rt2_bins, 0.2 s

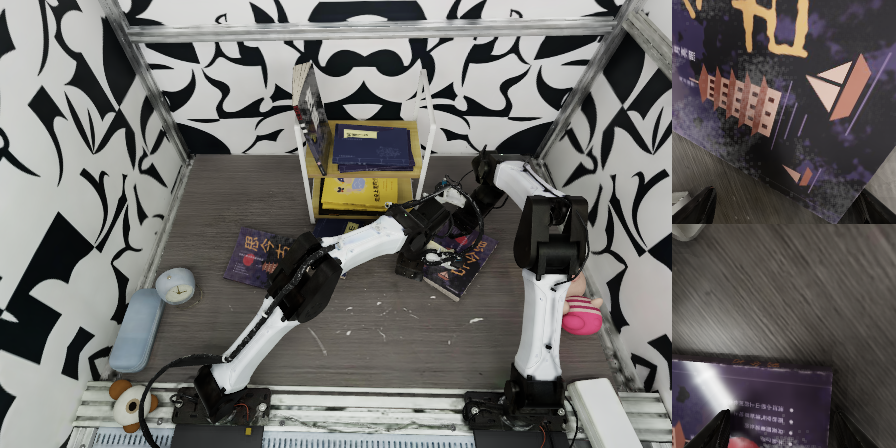R 454 -263 19, -2 25 -97, 76 -63 -18, 63. L 355 -146 28, 23 -32 -92, -89 33 -33, 87. Camera -122 45 873, 57 3 -82, 2 -100 -2

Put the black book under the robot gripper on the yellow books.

0 123 131 129 130 131 128 76 134 124 132 124 122 129 9
